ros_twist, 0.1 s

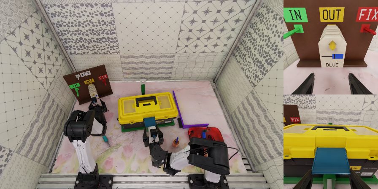R 242 -8 147, 99 13 -4, 14 -99 3, 62. L 466 365 94, 91 40 -11, 40 -92 -1, 59. Camera -107 29 895, 62 2 -78, 0 -100 -2

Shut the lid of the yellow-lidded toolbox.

right_twist: {linear: {x: 0.031, y: 0.002, z: -0.061}, angular: {x: 0.00, y: 0.00, z: 0.00}}
right_gripper: {position: 0.056}
left_twist: {linear: {x: 0.000, y: 0.000, z: 0.000}, angular: {x: 0.00, y: 0.00, z: 0.00}}
left_gripper: {position: 0.060}
